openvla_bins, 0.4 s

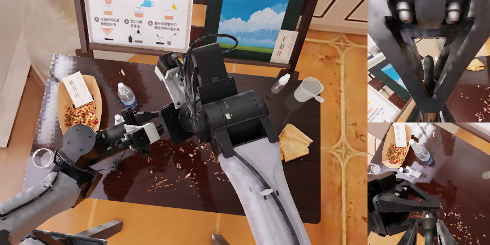R -21 -12 568, -42 -1 91, 83 -41 38, 27. L -31 -12 603, 91 -40 13, 38 91 17, 21. Camera 760, 0 -25 -97

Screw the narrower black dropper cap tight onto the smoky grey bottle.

128 128 128 128 128 128 75 128 128 128 128 127 128 39
